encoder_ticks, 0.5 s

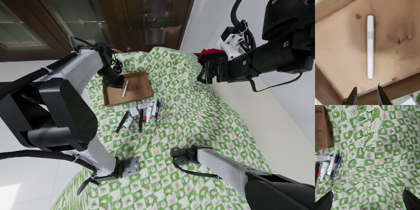R joints -13 78 99 -84 -6 -11, 278 -233 326, 46 1 -89, 0 -100 -1, 92. L joints -2 118 98 -61 3 15, 433 166 106, 16 -5 -99, -30 -96 0, 24. Camera 89 17 568, 39 -13 -91, -15 -99 7
1902,2939,3174,1087,1981,1922,92,2024,3390,3162,1354,2084,2218,24

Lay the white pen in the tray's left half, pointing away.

1902,2939,3174,1087,1981,1922,92,2007,3475,3225,1378,2101,2186,26
